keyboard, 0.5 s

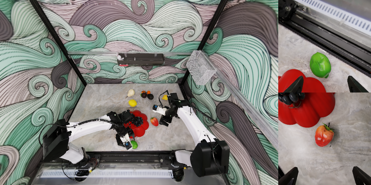R 177 661 311, -26 95 15, 43 -3 90, 93. L -69 709 157, 38 83 -40, -85 14 -51, 75. Camera 799, 0 76 65, 100 0 0

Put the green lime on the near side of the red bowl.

L> a7 r19 s9 q1
